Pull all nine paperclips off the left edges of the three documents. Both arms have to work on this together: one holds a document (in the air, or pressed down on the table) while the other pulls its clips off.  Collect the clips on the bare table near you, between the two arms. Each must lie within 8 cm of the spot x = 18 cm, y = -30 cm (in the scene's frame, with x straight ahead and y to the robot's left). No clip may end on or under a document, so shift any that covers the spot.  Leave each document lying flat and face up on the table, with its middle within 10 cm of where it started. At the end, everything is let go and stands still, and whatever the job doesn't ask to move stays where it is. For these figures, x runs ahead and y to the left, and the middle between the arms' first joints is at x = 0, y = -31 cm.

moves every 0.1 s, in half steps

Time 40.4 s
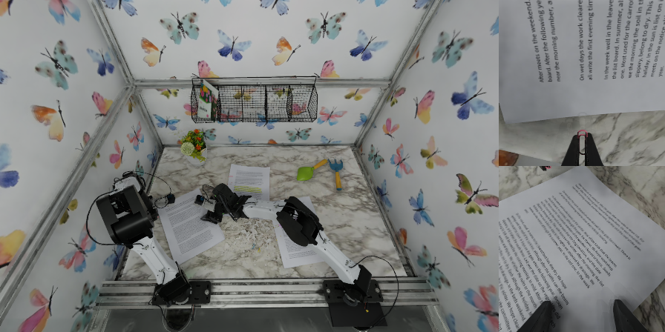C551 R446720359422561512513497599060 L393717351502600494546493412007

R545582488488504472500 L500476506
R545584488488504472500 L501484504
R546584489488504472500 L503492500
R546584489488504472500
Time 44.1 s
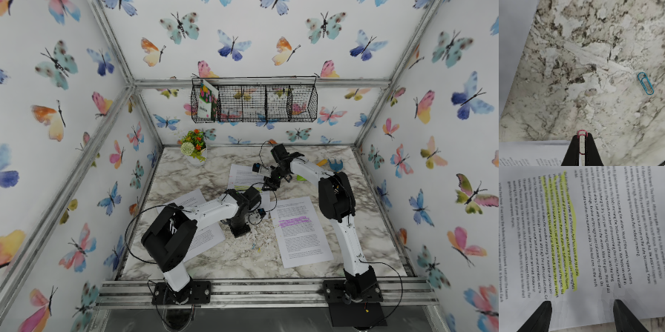C551 R516717394451587507522504597060 L489711332499600500541501409007

R475460515510494515500 L580512489497486500500
R473450516512496517500 L572514489496488501500
R473448516512496517500 L552516492496488501500
R473448516512496517500 L539524494496488501500
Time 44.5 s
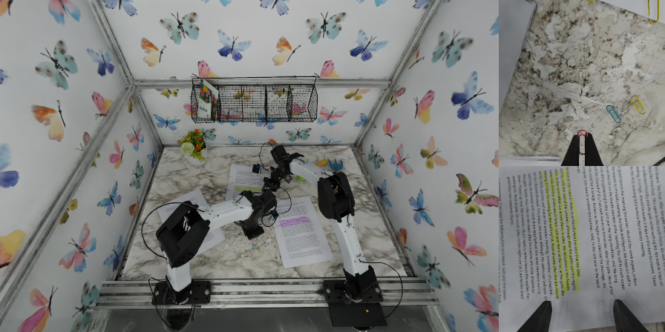C551 R516717393450587507521505598060 L500711331499600501542501409007

R475450517512496517500 L530532495496490501500
R479452516512498514500 L528536497496490501500
R483458514512498511500 L525532500497492500500
R490466510509500505500 L521530504499494499500
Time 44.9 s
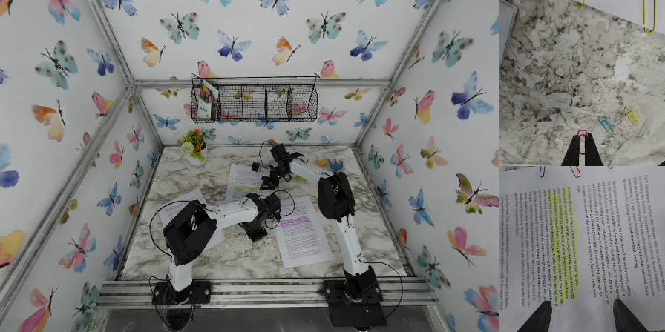C551 R514715395446584508519503598060 L503714329497600499544500410007

R496470507507500504500 L516530507500494497500
R499476504 L513534507500494497500
R499486501 L511538505
L507542501
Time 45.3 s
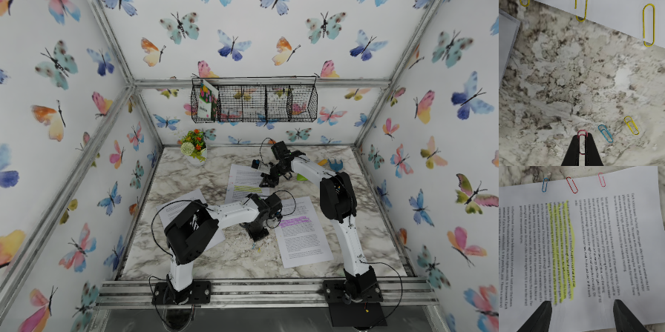C551 R513711396444582511519500598060 L504715330499600501545501411007

R503508497 L501540499
R503510497 L500534497496496501500
R503510497 L500528497496496501518
R503510497 L500524497496496501518
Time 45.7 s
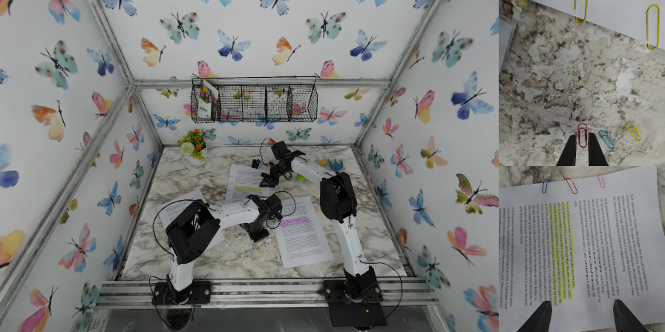C551 R513710396444582511519500598060 L505717330500600501545501411018

R503510497 L500524497496496501512
R503510497 L500524497496496501500
R503508497 L500524497496496501500
R503508497 L500524497496496501500
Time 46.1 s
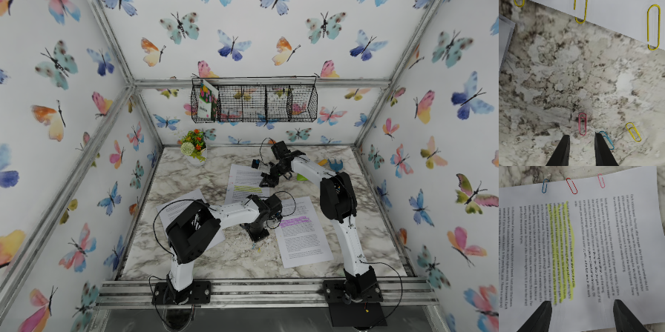C551 R513710396444582511519500598060 L505717330500600500545501411024

R503508497 L500522497
R503508497 L497514497
R503508497 L499506499
R503508497
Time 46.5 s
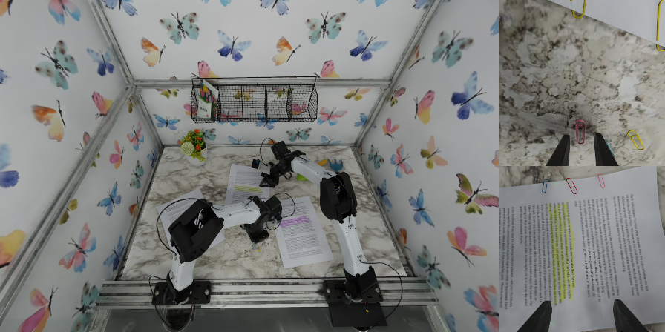C551 R513710396444582511519500598060 L504720330499600499546500411024

R501508496
R503508497
R503508497
R501506499
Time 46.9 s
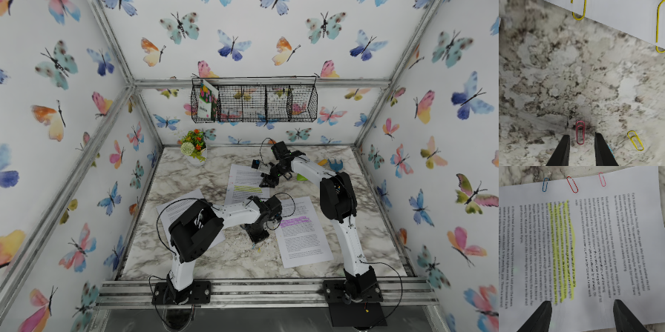C551 R513711396444582511519500598060 L505720330499600499546499411024

R501504499
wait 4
L496476507503492497500
L493452513504486496500
L484448534505478491505
L474446558510474487505
L470454580512472484506
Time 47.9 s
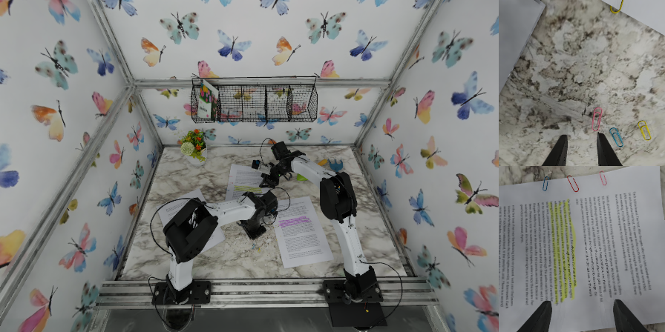C551 R513711396444582511519500598060 L500716334500600500555499417029

L470464585512476484500
L475470587514478486500
L478472590515480484500
L481472592517482483505
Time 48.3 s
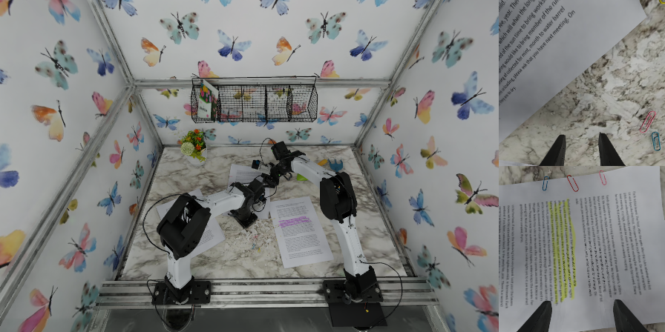C551 R513711396444582511519500598060 L493715345504600503567499426033

L479474594518484484505
L479476594518484484506
L479478594517484486500
L478484595515484487500
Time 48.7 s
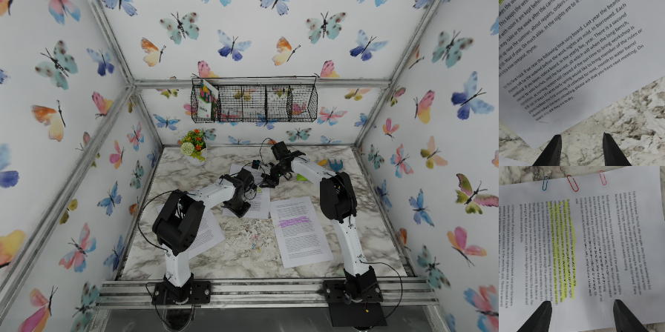C551 R513711396444582511519500598060 L487713357509599509576499435039

L475486595515482490500
L475488595515482490505
L474486597517482488505
L474484597518482490506
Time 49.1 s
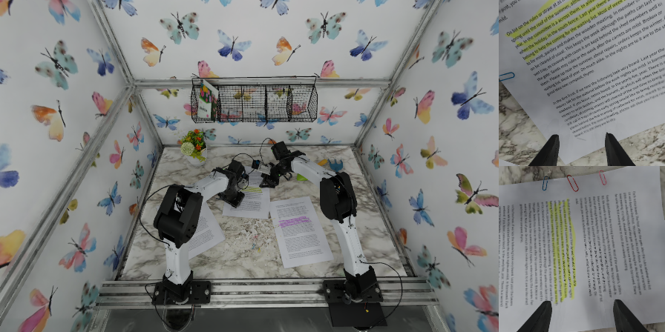C551 R513711396444582511519500598060 L481713369511598515583499444044

L472484595518482490500
L484484574515488493500
L487484568515488493500
L488484561514490494500
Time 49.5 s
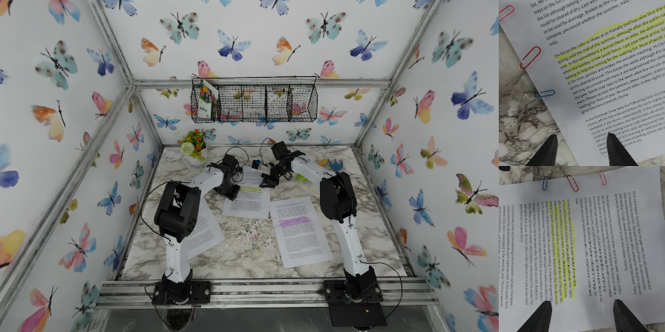C551 R513711396444582511519500598060 L477713378512597520587500450047

L486486564513488493500
L487486560513488493500
L491486553511490494500
L495486545511492494500
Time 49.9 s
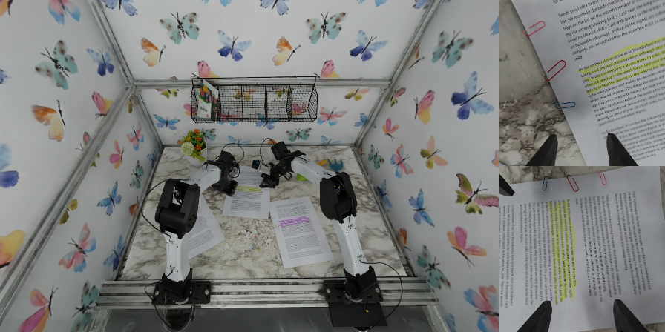C551 R513711396444582511519500598060 L474713383512597523589500455047

L497484544511494494500
L495486543510494496500
L494486544511494497500
L494486541511494497500
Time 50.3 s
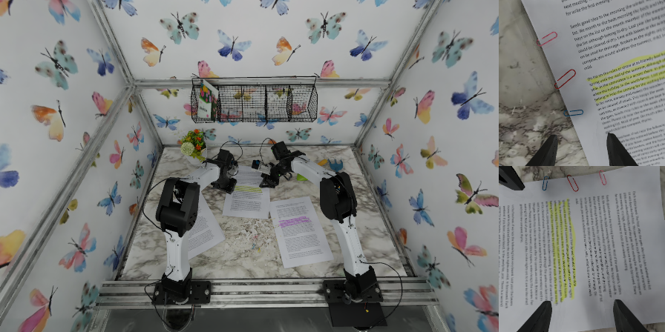C551 R513711396444582511519500598060 L473713386512596524590500457047

L494486538511494497500
L495486534510494496500
L499486533508496497500
L501486528508498497500
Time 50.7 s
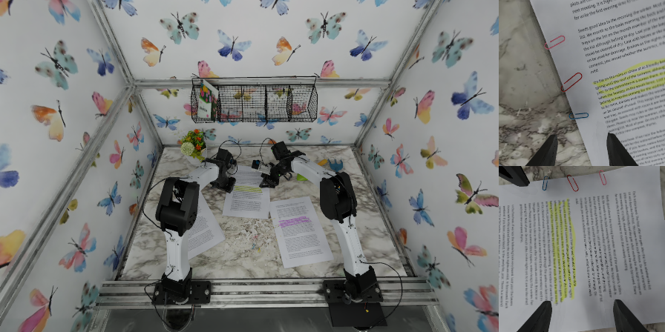C551 R513711396444582511519500598060 L472713387512596525591499458047

L502486527508498497500
L500488523508498497500
L502488524508498497500
L502488521507498498500
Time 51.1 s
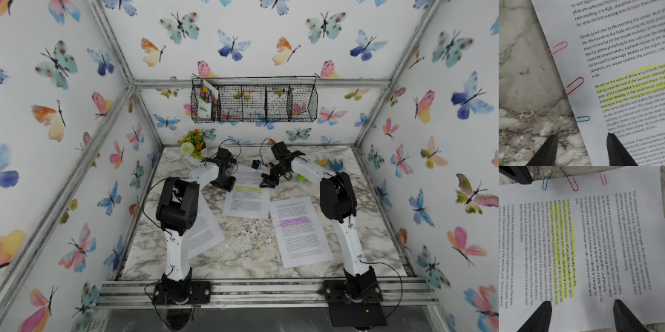C551 R513711396444582511519500598060 L472712389513596527591500459047

L500492517
L500496508
hold
hold
